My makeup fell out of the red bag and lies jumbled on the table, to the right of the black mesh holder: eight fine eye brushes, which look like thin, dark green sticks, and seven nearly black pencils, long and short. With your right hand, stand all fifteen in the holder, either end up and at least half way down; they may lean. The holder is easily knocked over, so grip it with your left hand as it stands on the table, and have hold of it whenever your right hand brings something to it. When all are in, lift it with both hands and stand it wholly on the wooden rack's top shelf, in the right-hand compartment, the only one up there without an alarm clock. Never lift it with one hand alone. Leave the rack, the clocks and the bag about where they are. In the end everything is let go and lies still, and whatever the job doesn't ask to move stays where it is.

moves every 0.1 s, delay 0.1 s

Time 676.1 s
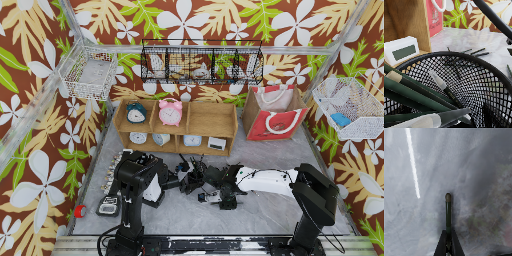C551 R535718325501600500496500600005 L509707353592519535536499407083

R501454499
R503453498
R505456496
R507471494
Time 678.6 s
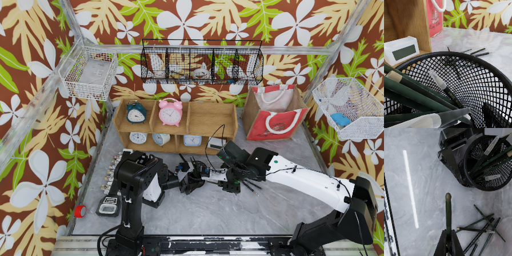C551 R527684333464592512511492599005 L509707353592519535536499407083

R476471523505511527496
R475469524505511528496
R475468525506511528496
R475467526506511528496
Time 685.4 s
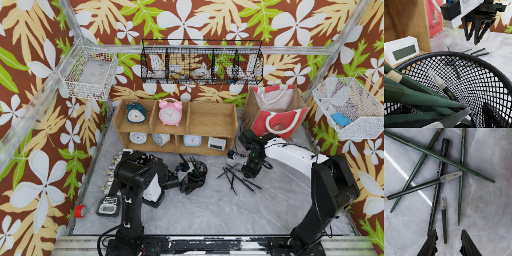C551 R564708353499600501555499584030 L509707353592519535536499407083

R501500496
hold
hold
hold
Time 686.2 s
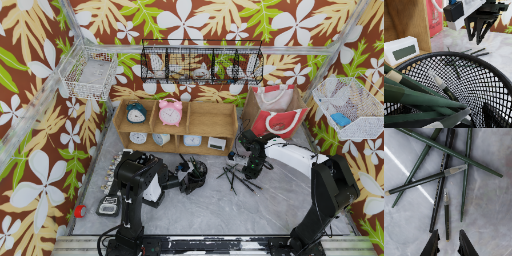C551 R565707352500600499554501584022 L509707353592519535536499407083

R499511500
R500513498
R500514497
R501516497
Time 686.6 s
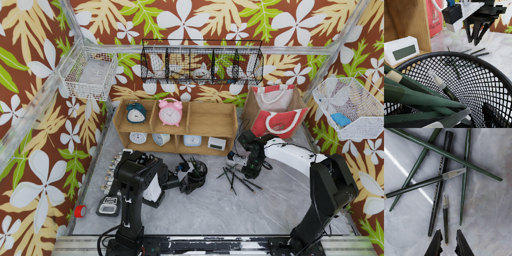C551 R565709353500600500554500584019 L509707353592519535536499407083

R500516497
R500513497
R500510498
R500507498
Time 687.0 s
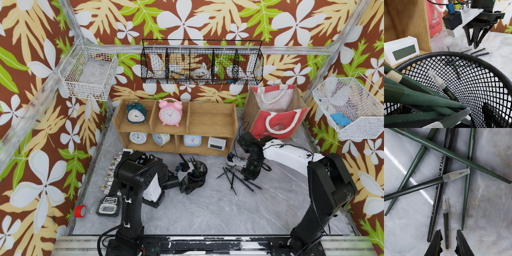C551 R565712352500600500554500584019 L509707353592519535536499407083

R501507498
R501507497
R501507497
R501506497
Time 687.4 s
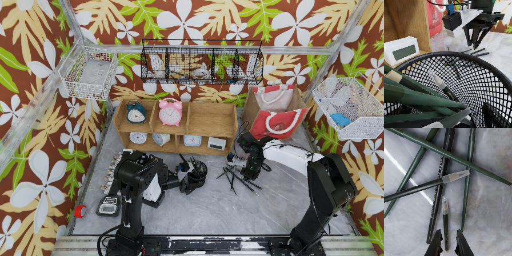C551 R565712352500600500554500584019 L509707353592519535536499407083

R500503498
hold
hold
R500503500
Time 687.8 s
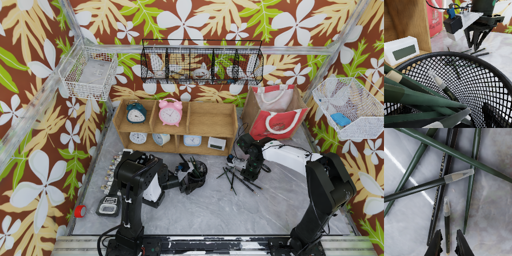C551 R565713352500600499554501584019 L509707353592519535536499407083

R501506500
R500508500
R500509501
R500509502
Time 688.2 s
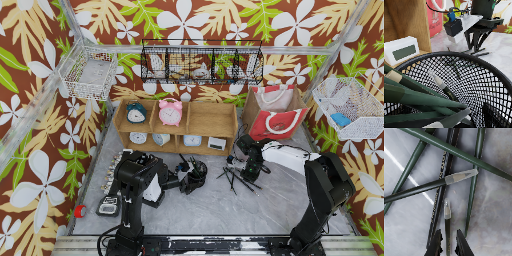C551 R565715351500600499554501584019 L509707353592519535536499407083

R500509502
R500508502
R500508502
R500508502
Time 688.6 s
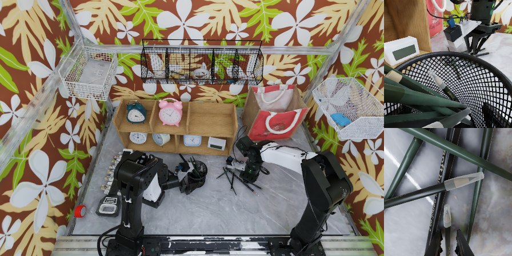C551 R565718352500600499554501584019 L509707353592519535536499407083

R500509501
R500500500
hold
R500499500
hold
R500502501
R500506501
R499505501500500500493
R500505500500500500493
R500505499500500500494
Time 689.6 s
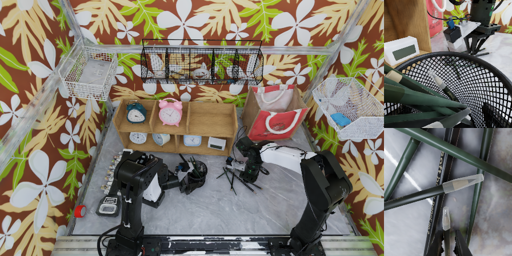C551 R565718352501600499554500584014 L509707353592519535536499407083

R500505499
R500505499
R501505499
R501505499499500500490
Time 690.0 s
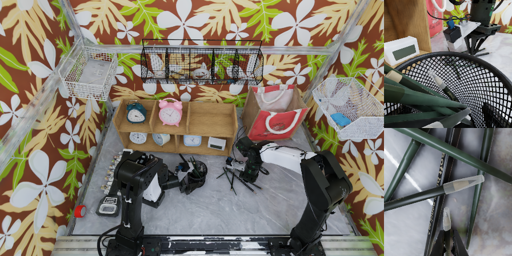C551 R565718352500600499554500584011 L509707353592519535536499407083

R501505499499500500490
R501491499499500500495
R501477499499500500495
R500463500500500500495
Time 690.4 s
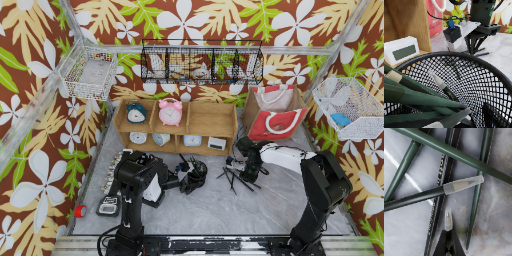C551 R565718352500600499554501584006 L509707353592519535536499407083

R499451502
R500450502
R501455499
R502470496
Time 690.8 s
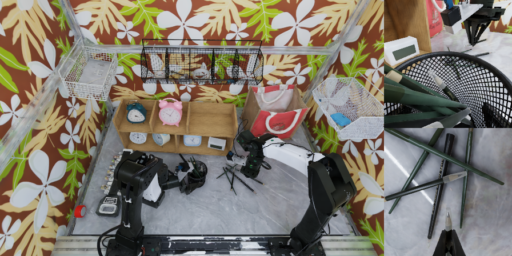C551 R564708353500600500554500584006 L509707353592519535536499407083

R503481495
R502486496
R501487499
R500487501
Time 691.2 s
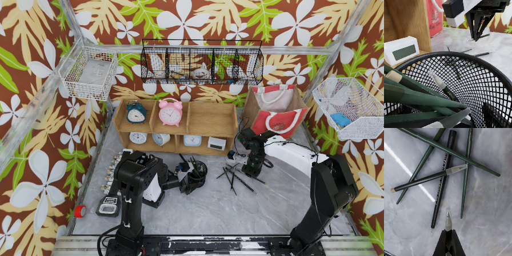C551 R565705352501600497554502584006 L509707353592519535536499407083

R499487502
R499488502
R499491502
R499496501
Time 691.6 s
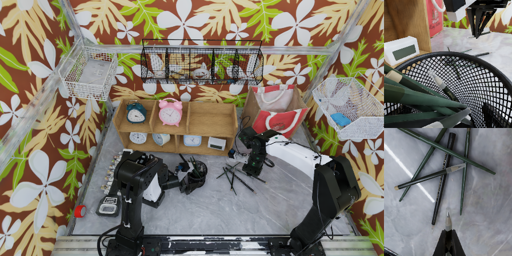C551 R565702352500600499554501584006 L509707353592519535536499407083

hold
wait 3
R491494501502500504495
R483486502505500508495
R471475503509500515495
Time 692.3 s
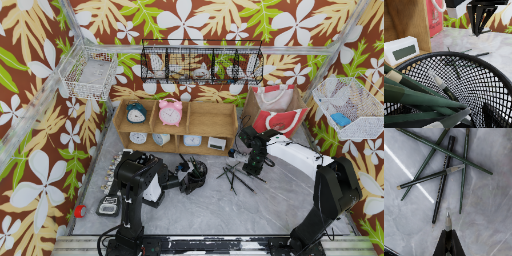C551 R564701352500600500553500585006 L509707353592519535536499407083

R462466504513501521495
R456461506515502524495
R454462506514502525495
R453465506513502526495
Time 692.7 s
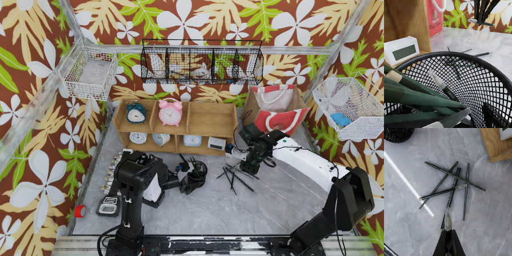C551 R554691352483598512552498586006 L509707353592519535536499407083

R453466507513502526495
R452465507514502526495
R452464506514502527495
R452463507514502527495
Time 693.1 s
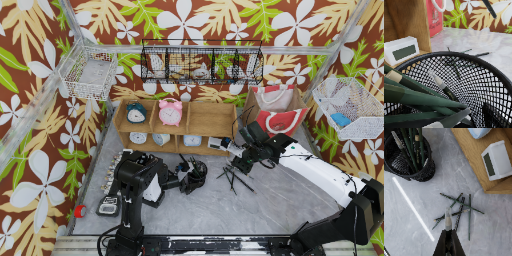C551 R541679352462589526552498585006 L509707353592519535536499407083

R452462509514502528495
R451461511515502528495
R451460511515501528495
R449468511515501527495
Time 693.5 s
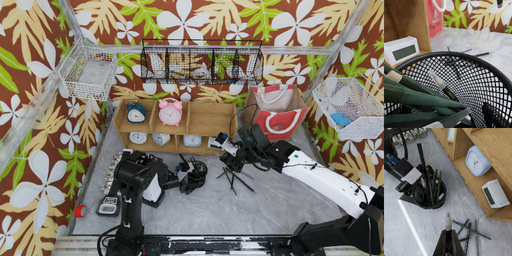C551 R528670353443574536552499585006 L509707353592519535536499407083

R447475512514502526495
R459482511511502520495
R460492514510503518495
R460503516510504516495
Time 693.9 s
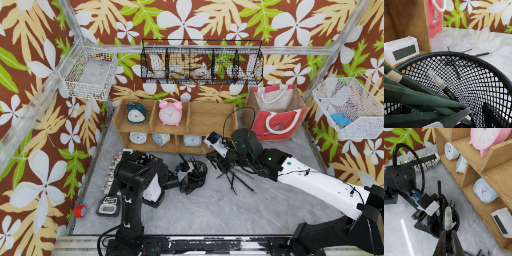C551 R514664352429557542551500586006 L509707353592519535536499407083

R465510514508504513495
R472518512507504512495
R480520512508504512495
R489528510507504511495
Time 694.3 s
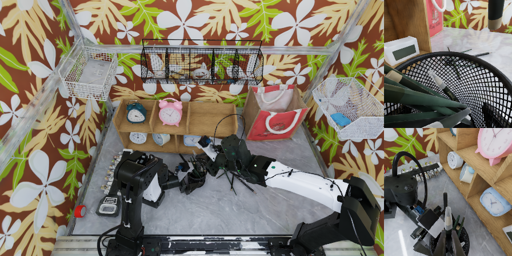C551 R505670353425550544551500586006 L509707353592519535536499407083

R494532507505503508495
R497522507505503508495
R497514507505503508495
R498511507505502508495
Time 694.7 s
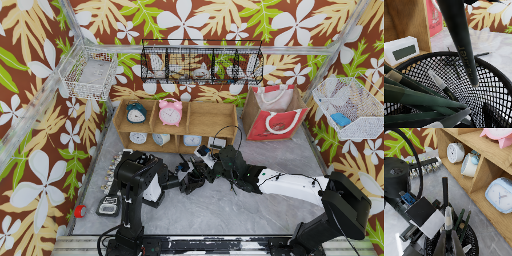C551 R504682353425547545552500586006 L509707353592519535536499407083

R499514506504502506495
R500515505503502505495
R500511505503502505495
R501508505503502505495
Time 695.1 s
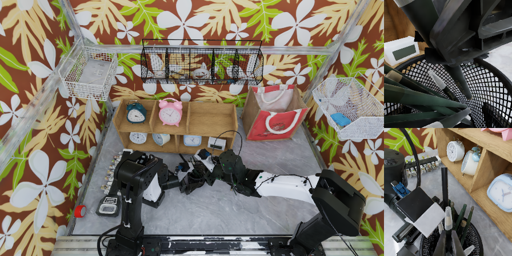C551 R504687353424545546552500586006 L509707353592519535536499407083

R501507505503502504495
R501508505502502504495
R502509505502502503495
R502511504502502503495
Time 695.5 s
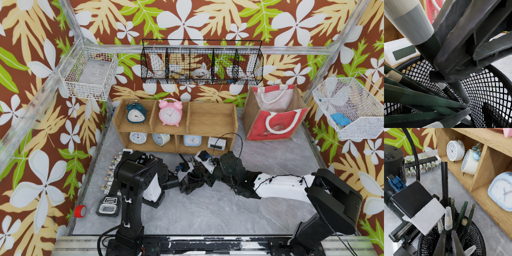C551 R504689353423544547552500586006 L509707353592519535536499407083

R503509504502502503495
R502507504502502503495
R502504505502502503495
R502504505501502503495
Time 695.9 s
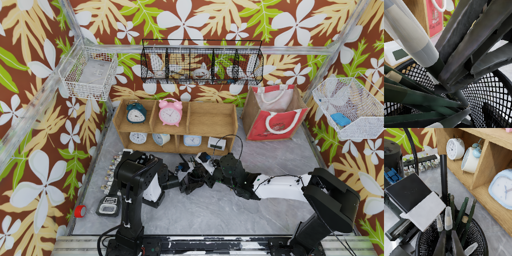C551 R504691353423543547552499585006 L509707353592519535536499407083

R502503504501502503495
R502504504501502503495
R501503503
R500500503
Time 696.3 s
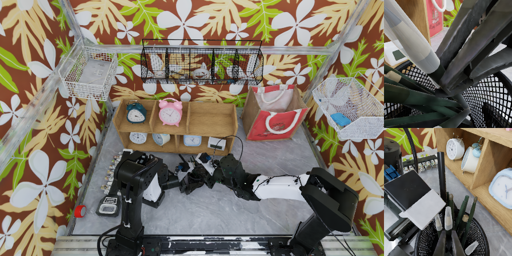C551 R505693353423543547552500585006 L509707353592519535536499407083

R500496503
R501497502
R501499502
hold
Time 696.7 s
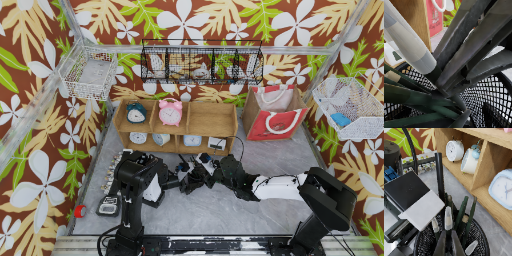C551 R504692353422541548553500585006 L509707353592519535536499407083

R501500501500500499515
R500500500500500499515
R500500500500500499512
hold
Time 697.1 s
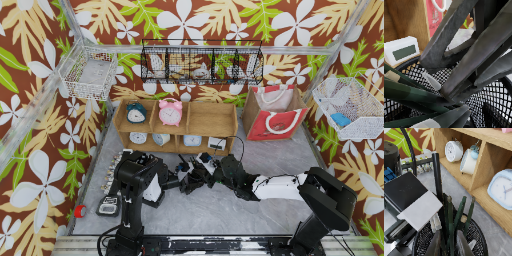C551 R505692354422540548553500585019 L509707353592519535536499407083

hold
hold
R507492495499501500500
R514483491498502500500
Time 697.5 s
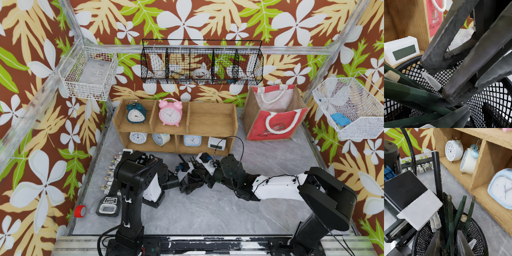C551 R505693354423541548553500585020 L509707353592519535536499407083

R524470485497504501500
R531461481495506502500
R534470485491509502511
R535485489487511501511
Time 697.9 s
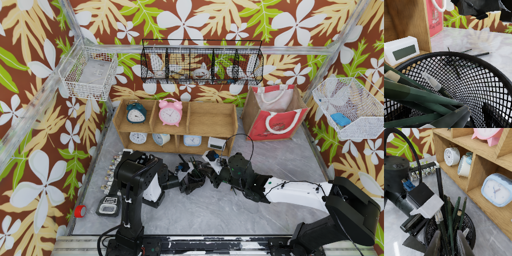C551 R511681350423539550556502583022 L509707353592519535536499407083

R535506499482514499506
R535518505479516499500
R534521510477518501500
R532517511478519503500
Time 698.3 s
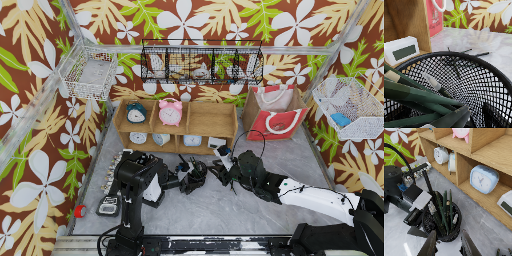C551 R521679351429546554566514574030 L509707353592519535536499407083

R530512511479519504500
R528507512480519505500
R527503513480519506500
R526499514481519507500
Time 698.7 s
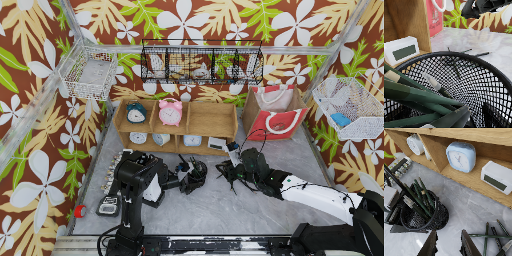C551 R531686355440557556579529554030 L509707353592519535536499407083

R525500513481519507500
R524503512480518507500
R523506511480517506500
R523509511479517506500
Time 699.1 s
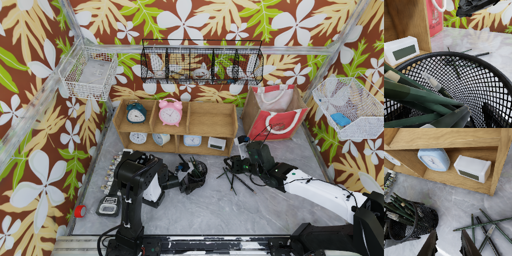C551 R540686361449564558586541530030 L509707353592519535536499407083

R523510509478517506500
R523509509478517506500
R522508509479517506500
R522509508479517506500
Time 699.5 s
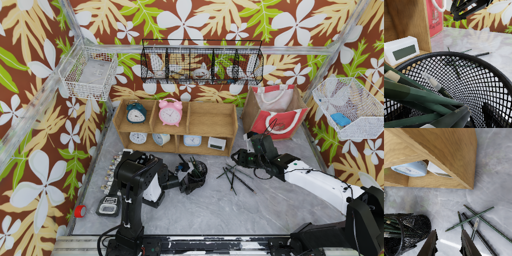C551 R549689366458573554588548504030 L509707353592519535536499407083

R521511507478517507500
R520511506478517507500
R513514504478517507500
R507515501478517506500
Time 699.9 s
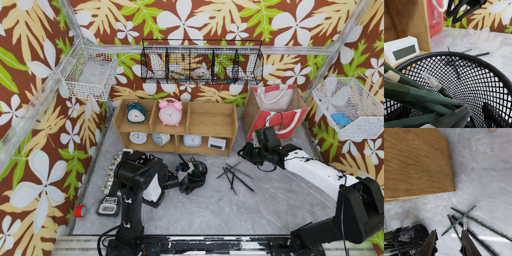C551 R557692371464581546583550477030 L509707353592519535536499407083

R500518498478517506500
R498520497478518506500
R497520496479519506500
R497519496480519506500
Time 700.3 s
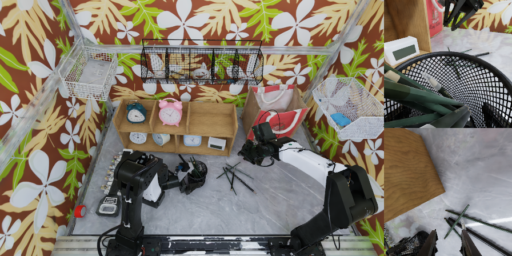C551 R557698372467588536575547454030 L509707353592519535536499407083

R498513496484514505500
R497510497486512504500
R498509497488511504500
R497509497488511504500
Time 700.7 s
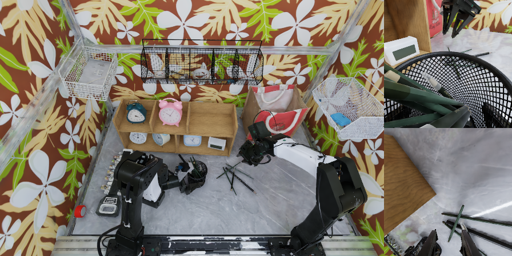C551 R557703372469591527566542437030 L509707353592519535536499407083

R498510496488510503500
R498509497489509503500
R498508498489509503500
R498508497489508503500
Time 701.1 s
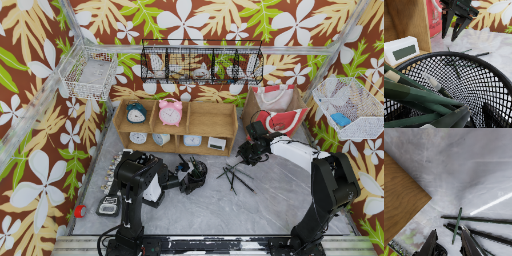C551 R556706372469592522558537428030 L509707353592519535536499407083

R499506497491506502500
R499503495494504501500
R499501495495502501500
R499500495496501501500
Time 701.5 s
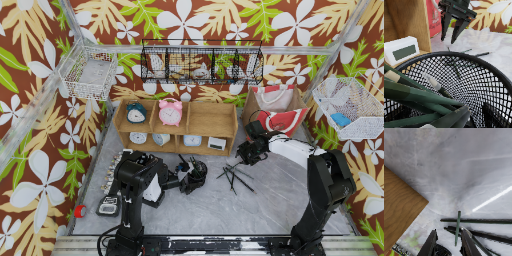C551 R556708373469593519553534422030 L509707353592519535536499407083

R499500495497500501500
R499500496497500501500
R499500497
hold
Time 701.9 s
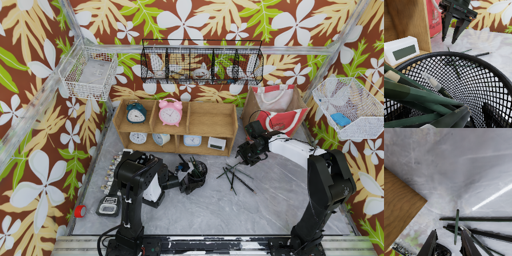C551 R556708372468593518553533422030 L509707353592519535536499407083

hold
R501502499
hold
hold
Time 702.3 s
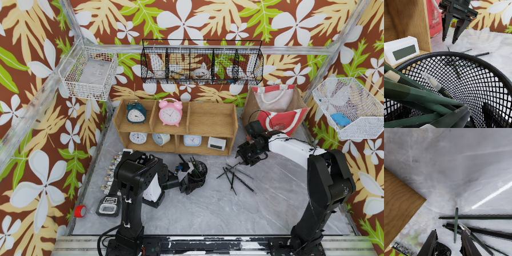C551 R556708371468593516553532421030 L509707353592519535536499407083

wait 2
R500507500500500500492
R500513500500500500492
R500514500500500500495
R501515499
R501514498
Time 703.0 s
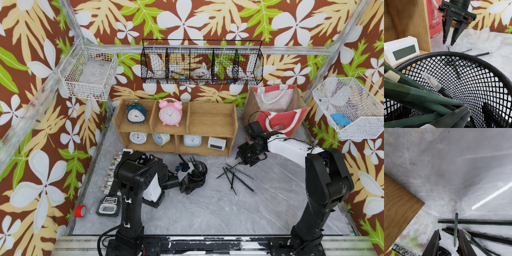C551 R556710372468593516553532421023 L509707353592519535536499407083

R501514499
R501513499
R501513499
R500512498
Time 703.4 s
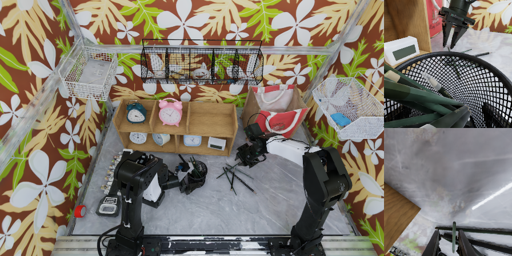C551 R556713372468593516552531421023 L509707353592519535536499407083

R501512498
R501510498
R501507497
R501505497
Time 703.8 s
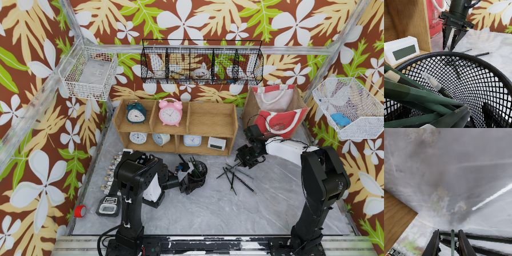C551 R556715372468593516552532421023 L509707353592519535536499407083

R501505497
R501504497
R501504497
R501504497
